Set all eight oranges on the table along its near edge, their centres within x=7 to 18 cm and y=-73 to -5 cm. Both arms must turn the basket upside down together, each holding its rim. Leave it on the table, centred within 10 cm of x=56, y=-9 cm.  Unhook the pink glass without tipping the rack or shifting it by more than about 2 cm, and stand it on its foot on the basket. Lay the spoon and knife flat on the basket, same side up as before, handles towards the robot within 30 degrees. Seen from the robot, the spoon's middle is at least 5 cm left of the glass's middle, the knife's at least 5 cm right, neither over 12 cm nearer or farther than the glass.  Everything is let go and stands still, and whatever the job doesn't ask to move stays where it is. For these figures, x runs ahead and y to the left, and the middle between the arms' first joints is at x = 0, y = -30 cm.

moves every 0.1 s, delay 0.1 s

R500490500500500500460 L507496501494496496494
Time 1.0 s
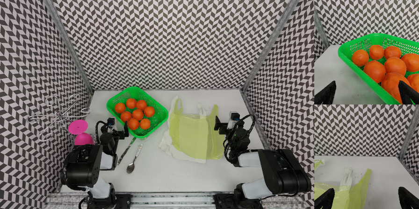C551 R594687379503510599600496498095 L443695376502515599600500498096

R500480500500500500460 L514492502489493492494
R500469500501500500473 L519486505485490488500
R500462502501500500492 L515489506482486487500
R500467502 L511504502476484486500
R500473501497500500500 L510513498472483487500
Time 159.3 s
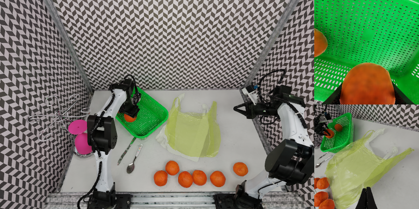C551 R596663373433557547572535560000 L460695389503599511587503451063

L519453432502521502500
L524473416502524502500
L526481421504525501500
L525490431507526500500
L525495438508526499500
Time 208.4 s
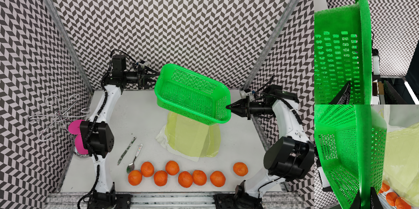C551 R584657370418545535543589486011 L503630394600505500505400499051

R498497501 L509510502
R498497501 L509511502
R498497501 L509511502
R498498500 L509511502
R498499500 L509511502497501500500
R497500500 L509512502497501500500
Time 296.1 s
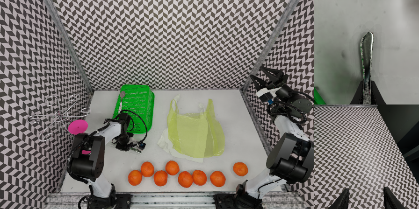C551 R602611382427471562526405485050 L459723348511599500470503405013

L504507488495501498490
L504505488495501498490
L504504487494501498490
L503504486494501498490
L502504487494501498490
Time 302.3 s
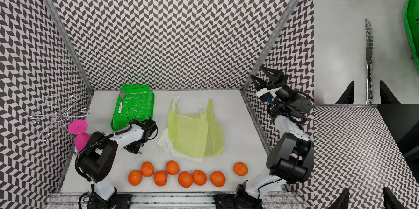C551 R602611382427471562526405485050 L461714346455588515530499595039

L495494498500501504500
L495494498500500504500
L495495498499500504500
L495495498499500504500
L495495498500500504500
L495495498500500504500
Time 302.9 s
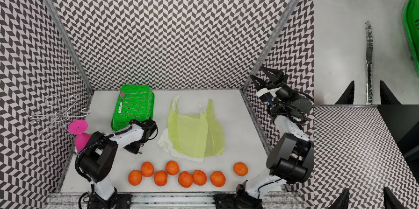C551 R602611382427471562526405485050 L460714346455588515530499595039

L495496498499500504500
L495496498499501503500
L495496498499501503500
L495496498499501503500
L495496498499500503500
L495505502499499503500
L495512505500498503500
L496513506500499503500
L497515506
L496515506
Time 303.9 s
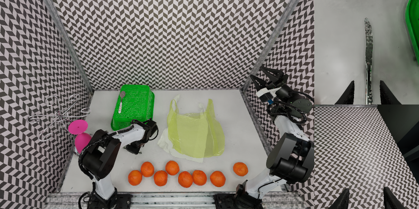C551 R602611382427471562526405485050 L461717347454587514530500595039

L495516504500498502500
L494514501500498503500
L493513499499499503500
L493512498
L493513497
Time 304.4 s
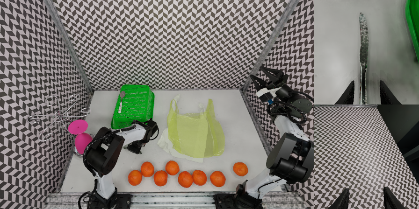C551 R602611382427471562526405485050 L461721349454587515529499596039

L493513497499499503500
L493513497499499503500
L493511497
L492508497
L492505496
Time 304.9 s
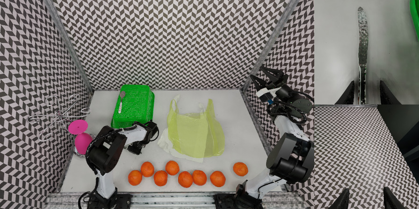C551 R602611382427471562526405485050 L461724349454587515529499596039

L492504496499499503500
L492504496499499503500
L492504496499499503500
L492504496499499503500
L492504495499499503500
L492504495498499503500
L493503496499499503500
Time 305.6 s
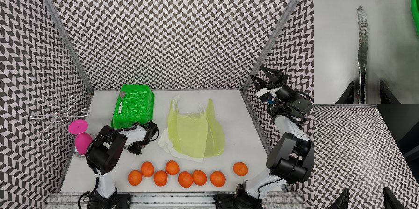C551 R602611382427471562526405485050 L461725349454587515529499596039

L494502497
L494502497
L495502497
L495502497
L495502497
L495502497
L495502497
L495502497
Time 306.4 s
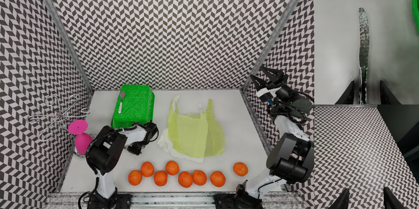C551 R602611382427471562526405485050 L461725348453587515529499596039

L496502497
L497502498
L498502498
L498502498
L498502498
L498502498
L498502498
L499502498
L499502498
L499502498
L500502498
L500502498
L499503497498500500461
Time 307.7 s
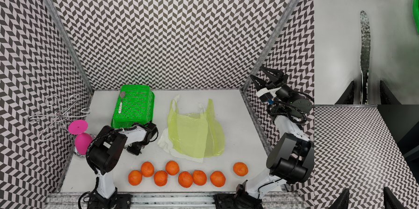C551 R602611382427471562526405485050 L460725348451586515528499596039

L499503497498500500461
L501503499500500499483
L502503499500500498488
L502503499500500498488
L502503499500500498488
L503482500
L503460500
L503440501
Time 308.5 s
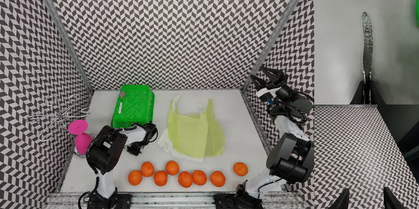C551 R602611382427471562526405485050 L458724347449585513528503596013

L506425503502500497490
L505422504501501497490
L502426502498502499490
L505436515497513500490
L508442529497523500490
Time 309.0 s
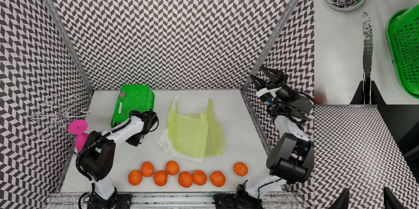C551 R602611382427471562526405485050 L461698353452586517530497596013

L512454542497532501490
L515464550497537502490
L517478549497540503490
L519486548499542502490
L522489548501543500490
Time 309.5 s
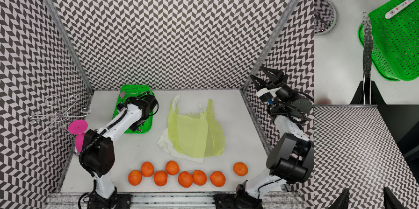C551 R602611382427471562526405485050 L464688369459587529563503577013

L526490552502544497490
L529490555504545496490
L531489557505545495490
L533488557506545495490
L535485558507546494490
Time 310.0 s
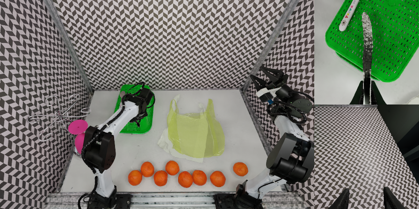C551 R602611382427471562526405485050 L467691382474589538590507544013

L534486557507544494490
L532488555508541494490
L526494551508531494490
L520500547509521495490
L517494535509513495490
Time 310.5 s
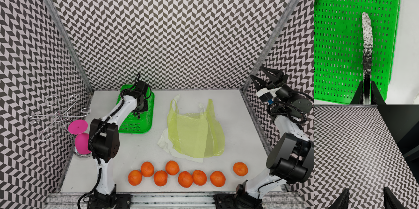C551 R602611382427471562526405485050 L472696398494591542600505504013

L516486526510509495490
L516481517508507494490
L515481515508506494490
L515480515508505495490
L514480515508504495490
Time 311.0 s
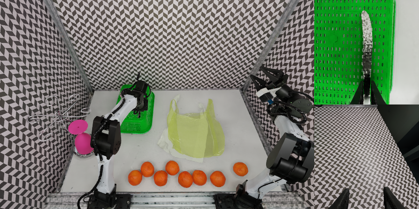C551 R602611382427471562526405485050 L473698402497590543600504498013

L514481515508504495490
L514480515508504495490
L513481514508504495490
L513481514508504495490
L513480514508504495490
L513481514508504495490
L513480514508504495490
L513480514508504495490
L500500500500500500490
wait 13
L504500505502501498490
L506502510503502497490
L508503513504502497490
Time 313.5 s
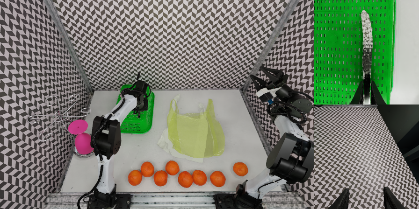C551 R602611382427471562526405485050 L473698402497590543600505498013

L509503515505503496490
L509502514505503496490
L509500513505503496490
L509500513505503497490
L510500514505503497490
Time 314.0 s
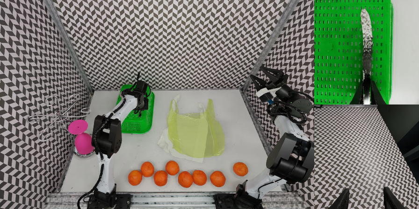C551 R602611382427471562526405485050 L474700406499589546600502497013

L509499513504503497490
L508499511504503497490
L508499510503502497490
L507499510503502498490
L507499509503502498490
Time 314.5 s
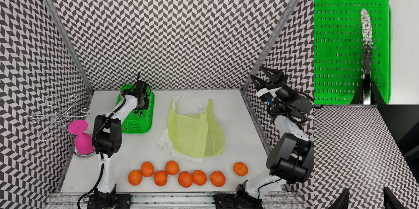C551 R602611382427471562526405485050 L475700407500588547600502496013

L507499509504502498490
L507499509503502498490
L507499509503501498490
L507499509503501498490
L507499509503501498490
L507499509503501498490
L507499509503501498490
L507499509503501498490
L507499509503501498490
L507499509503501498490
L507499508503501498490
L506499506503501498490
L504499504
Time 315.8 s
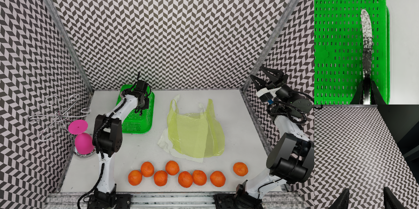C551 R602611382427471562526405485050 L475700408502588548600501495013

L503499503
L503499502
L503499502
L503499502501501499540
L503498501501501499540
L502497500501501499540
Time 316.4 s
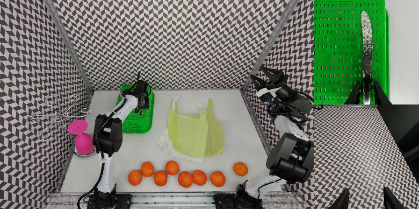C551 R602611382427471562526405485050 L476700409502587549600500495037

L502497498500501500540
L501486497499501500538
L500475496499500501520
L500463494499501501500
L500453493500501502500
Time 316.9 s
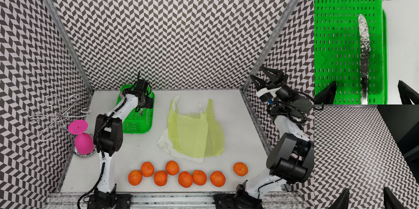C551 R602611382427471562526405485050 L477697410503587549600499495094

L503460474498511512500
L505471454495521522500
L504479436492530530500
L501474430493534533500
L492467434495535534500
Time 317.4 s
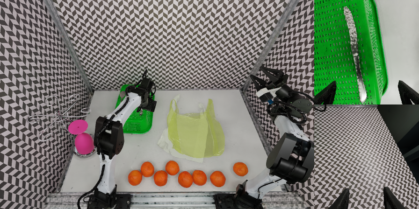C551 R602611382427471562526405485050 L481693396496591541593518469094

L483467437496535535500
L477470439495535536500
L472473440493535537500
L467473443493535537500
L462473445492534537500
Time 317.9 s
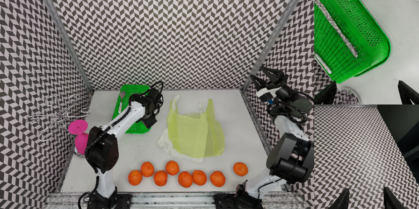C551 R602611382427471562526405485050 L478688376479590538561542434094

L456472446491533538500
L453472448490533539500
L447473449489532540500
L443473450488531541500
L443474456488526538500
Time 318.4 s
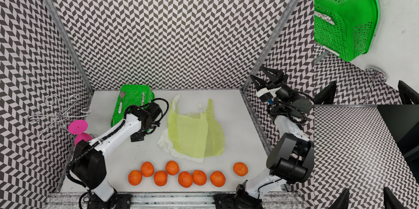C551 R602611382427471562526405485050 L465683357458582539508547412094

L446475462489523535500
L450477467490519532500
L451479468490517531500
L452479469490515530500
L451480469489514530500
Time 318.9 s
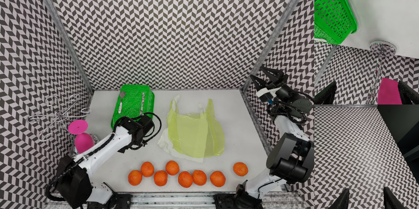C551 R602611382427471562526405485050 L449680345441569541470529409094

L464482477492510523500
L475484485495506516500
L484486491498503510500
L487488492499502507500
L488489491500501506500
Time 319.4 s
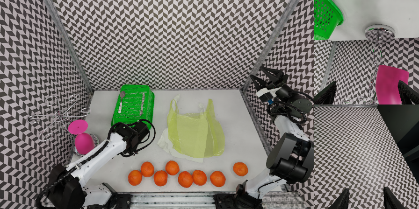C551 R602611382427471562526405485050 L441677340433561543457516411094

L488490491500501506500
L488490491500501505500
L488490491500501505500
L489490491500501505500
L489490491501500504500
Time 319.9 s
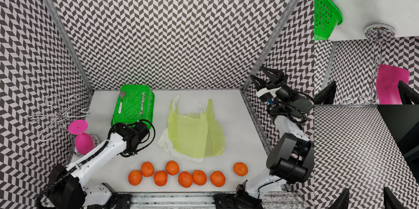C551 R602611382427471562526405485050 L441677340433560543457515411094

L489490491501500504500
L489490491501500505500
L489490491500500505500
L489490491500500504500
L489490492501500504500
L489490492501500504500
L489490492501500504500
L484489486498503507500
L479487480496505511500
L474485475494506514500
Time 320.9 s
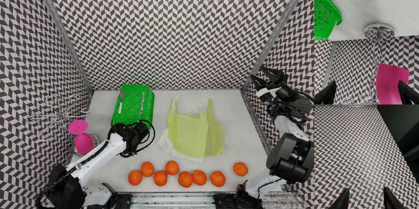C551 R602611382427471562526405485050 L440677339432560543456513411094

L472483474493507515500
L478485480494506513500
L479486481494506513500
L480487481494506513500
L479488480494506513500
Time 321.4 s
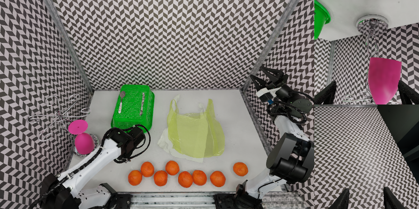C551 R602611382427471562526405485050 L435675334429556543450503414094

L482488483496505511500
L483488485496505510500
L484489486496504510500
L484489485496505510500
L484489485496505511500
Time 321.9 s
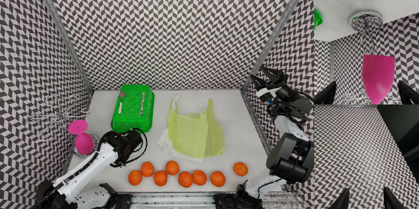C551 R602611382427471562526405485050 L431674331427553544446495416094

L484489484496505511500
L485490486496504510500
L487490489497503508500
L489491491498502507500
L490491491499502506500
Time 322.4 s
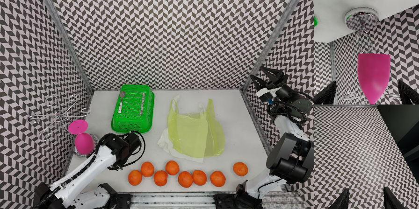C551 R602611382427471562526405485050 L430674329426551544444490418094

L490491491499502506500
L490491491499502506500
L490491491499502506500
L490491492499502506500
L490491492500502505500
L490491492500502505500
L491491492500501505500
L491492492500501505500
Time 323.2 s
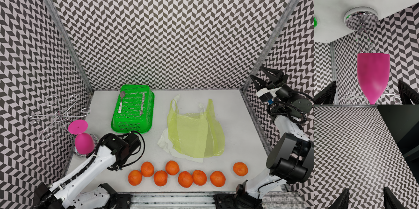C551 R602611382427471562526405485050 L430673329426551544444489418094

L491492492500501505500
L491492492500501505500
L491492492500501505500
L491492492500501505500
L491492492500501505500
L491492492500501505500
L492493493500501505500
L494495495500501503500
L496497497
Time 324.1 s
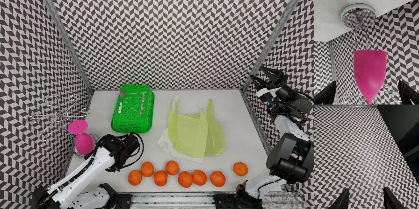C551 R602611382427471562526405485050 L428672327425549545444487418094

L498498498
L498499499
hold
hold
L494502504501496503500
L489504509502492506500
